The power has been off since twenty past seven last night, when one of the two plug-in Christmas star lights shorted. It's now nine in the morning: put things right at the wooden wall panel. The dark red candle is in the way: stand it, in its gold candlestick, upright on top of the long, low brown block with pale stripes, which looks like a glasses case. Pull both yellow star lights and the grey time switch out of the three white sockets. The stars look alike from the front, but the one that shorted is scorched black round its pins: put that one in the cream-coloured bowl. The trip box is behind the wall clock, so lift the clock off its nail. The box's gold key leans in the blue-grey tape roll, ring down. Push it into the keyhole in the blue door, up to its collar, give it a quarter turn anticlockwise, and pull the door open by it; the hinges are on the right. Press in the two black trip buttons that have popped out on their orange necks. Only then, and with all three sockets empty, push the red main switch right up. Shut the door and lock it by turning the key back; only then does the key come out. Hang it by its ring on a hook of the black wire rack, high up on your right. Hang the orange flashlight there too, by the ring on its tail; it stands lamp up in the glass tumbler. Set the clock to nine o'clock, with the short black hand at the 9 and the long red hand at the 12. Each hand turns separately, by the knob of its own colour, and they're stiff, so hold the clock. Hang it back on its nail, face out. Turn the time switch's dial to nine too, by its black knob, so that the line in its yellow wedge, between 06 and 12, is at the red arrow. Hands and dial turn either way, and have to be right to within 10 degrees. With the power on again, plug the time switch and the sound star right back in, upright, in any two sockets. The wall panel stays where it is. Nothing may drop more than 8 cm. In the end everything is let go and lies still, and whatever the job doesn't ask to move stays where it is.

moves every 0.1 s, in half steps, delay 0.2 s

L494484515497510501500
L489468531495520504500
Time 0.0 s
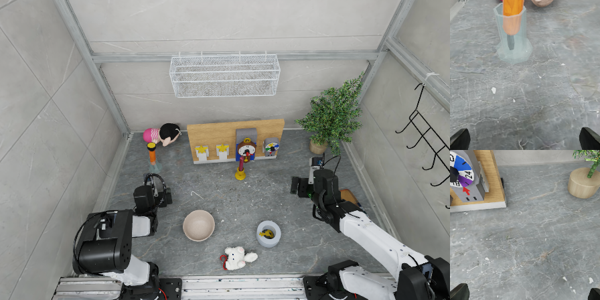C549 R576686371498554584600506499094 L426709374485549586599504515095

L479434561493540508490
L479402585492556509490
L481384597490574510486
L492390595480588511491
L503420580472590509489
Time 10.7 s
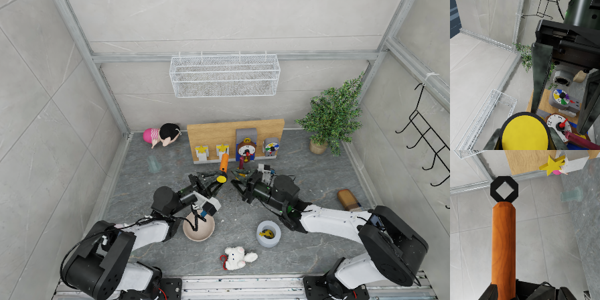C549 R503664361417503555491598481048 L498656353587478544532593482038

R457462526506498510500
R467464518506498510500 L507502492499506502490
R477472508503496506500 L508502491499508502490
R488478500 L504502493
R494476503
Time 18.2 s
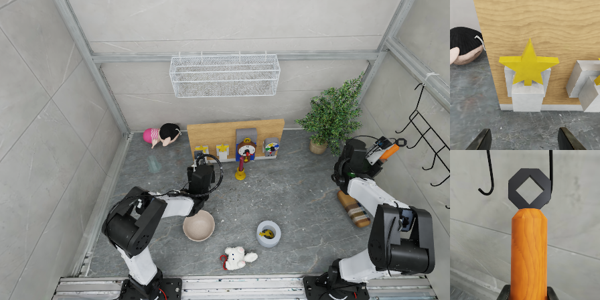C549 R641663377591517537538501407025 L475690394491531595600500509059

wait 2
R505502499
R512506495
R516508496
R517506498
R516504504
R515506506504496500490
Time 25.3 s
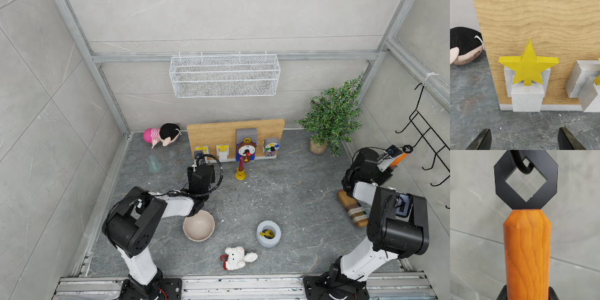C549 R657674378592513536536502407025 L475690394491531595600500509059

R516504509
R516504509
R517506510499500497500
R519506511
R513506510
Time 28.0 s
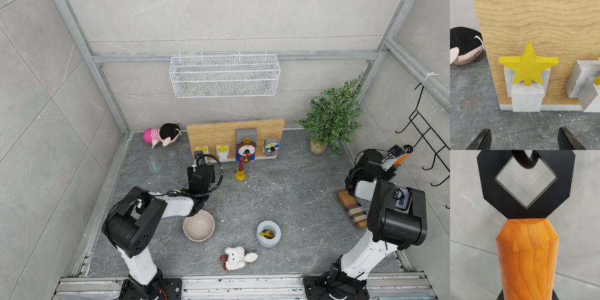C549 R661676380592512537537500407034 L475690394491531595600500509059

R504464493515504495500
R502458492517504494500
R501460494517504494500
R502462492516504493500
R503468495512504495500
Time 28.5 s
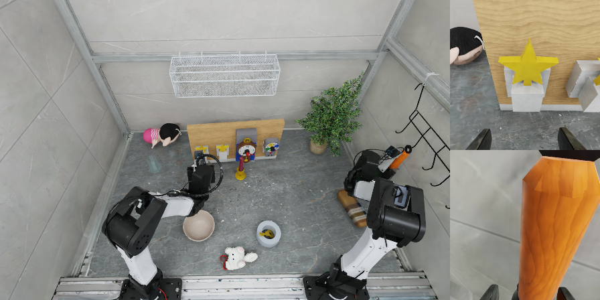C549 R661679381591514538539497408046 L475690394491531595600500509059

R503482495508504498500
R502494497
hold
hold
hold
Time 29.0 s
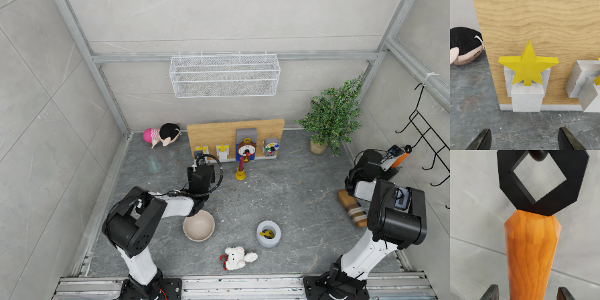C549 R661675380592510537537501407046 L475690394491531595600500509059

hold
hold
hold
hold
hold
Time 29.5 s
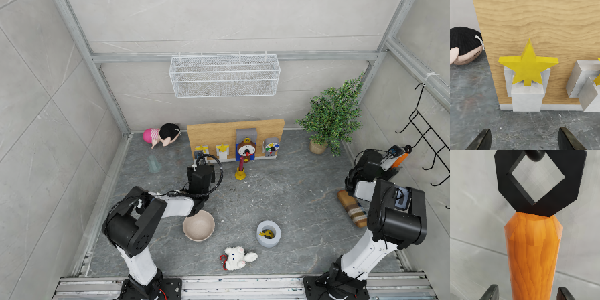C549 R661675380592510537537502407046 L475690394491531595600500509059

hold
hold
hold
hold
hold
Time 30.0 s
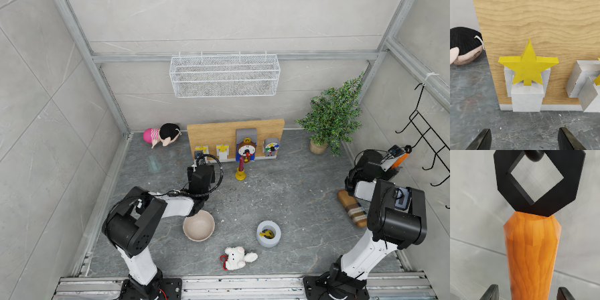C549 R661675380592510537537501407046 L475690394491531595600500509059

R479500493
R456500484
R434500471
R418498467497500501500
R407506470497496501500
R399514475496492502500
R377530485495482501500
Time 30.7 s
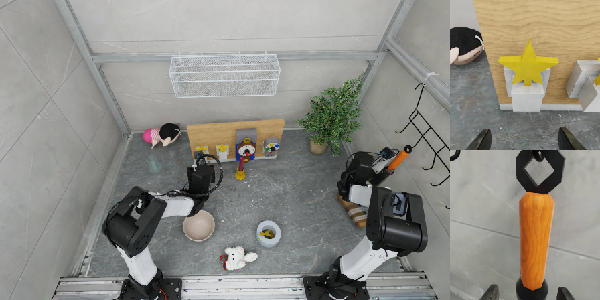C549 R648674377591510540540501408046 L475690394491531595600500509059

R362540492495474501500
R351546495495470501505
R350542497499468502505
R351536498501470503505
R354534497501470503500
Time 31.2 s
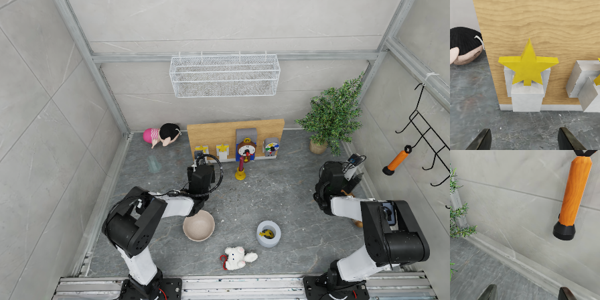C549 R614682377578514561562498421051 L475690394491531595600500509059

R354536497501470503500
R355548495496470502500
R357556496493470500500
R356554498494470499500
R352546505497468501506
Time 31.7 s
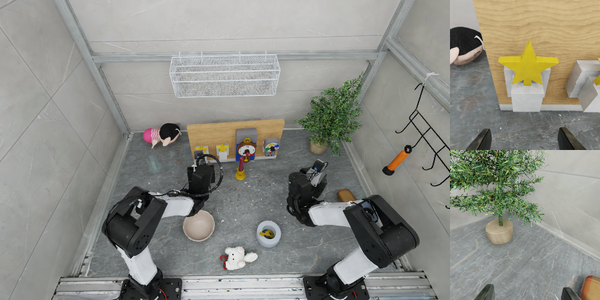C549 R585687378560515578579500439053 L475690394491531595600500509059

R348540507499468502506
R348538507499468502506
R345536508501468503500
R345538508499466502500
R344540507499464502500
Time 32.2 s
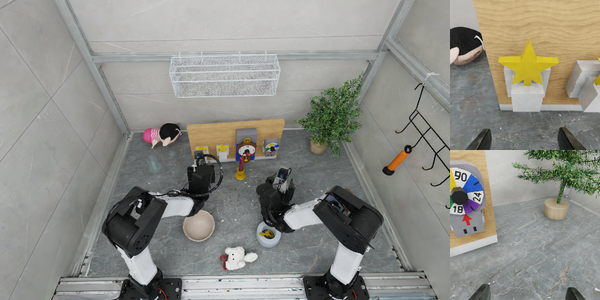C549 R552696379538517591592499461061 L475690394491531595600500509059

R345540508498462503500
R348540507498462503500
R371534507497468501505
R394530504498472499505
R436522503498482499500
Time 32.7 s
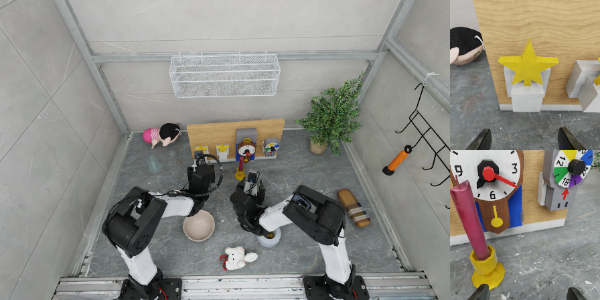C549 R522702380516519597599502483063 L475690394491531595600500509059

R465518501499488497500
R484516500499494497500
R488514500499494497500
R489516498498496496500
R489516498498496496500
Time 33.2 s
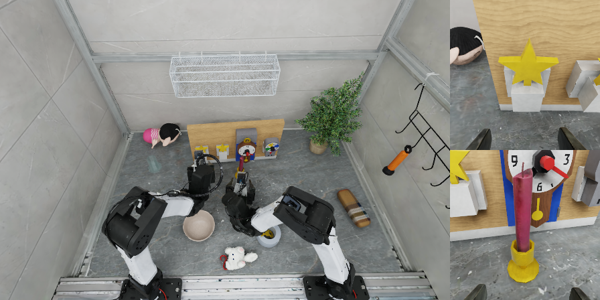C549 R516703381510519598599502489065 L475690394491531595600500509059

R492514498
R494510499
R497502498
hold
hold
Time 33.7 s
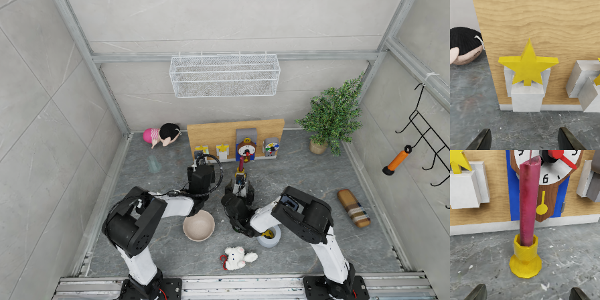C549 R515705381509520598600500491065 L475690394491531595600500509059

hold
R501504519
R503508539
R505516556
R513520565
R515522566
R511520562
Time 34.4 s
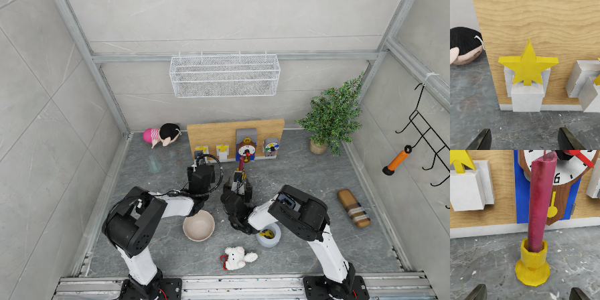C549 R514707387508519598600501491065 L475690394491531595600500509059

R507520557
R508520555
R508514539
R508508523
R505502507
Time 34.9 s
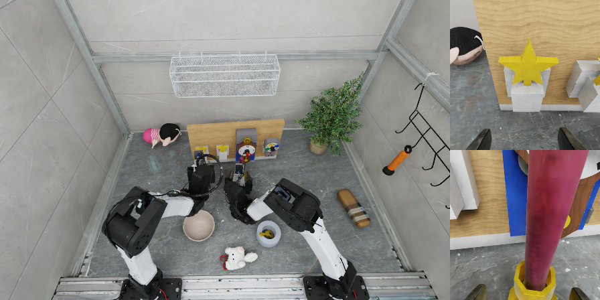C549 R515711398508520598600501491065 L475690394491531595600500509059

R504500505
R506500506
R506500506
R507500504
R505500503
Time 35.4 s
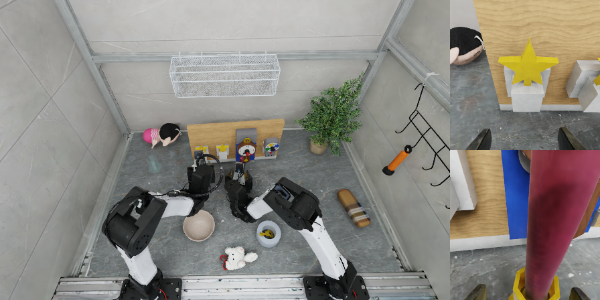C549 R515711398507520598600501492065 L475690394491531595600500509059

hold
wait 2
R500500500501500498495
R500500500501500498495
R500502500500500500490
R500502500500500500490
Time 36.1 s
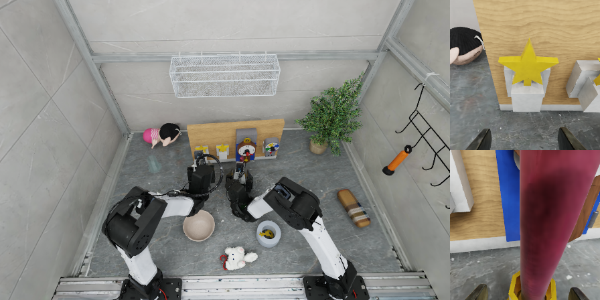C549 R515711399508519598600501492061 L475690394491531595600500509059

R500502500500500500490
R500502500500500500490
R500500500500500500490
R500500500502500501490
R500498500502500501490
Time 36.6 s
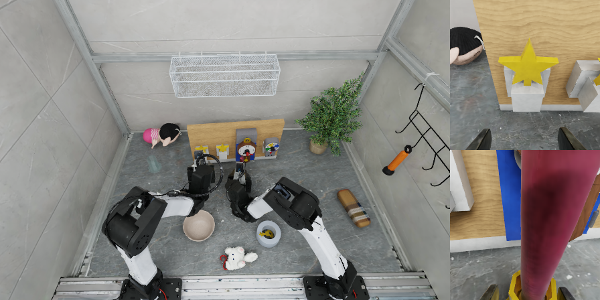C549 R515712399508520598600500492042 L475690394491531595600500509059

R502500501500500500490
R501500498500500500490
R501500498500500500490
R501500498500500500495
R501500498500500500495
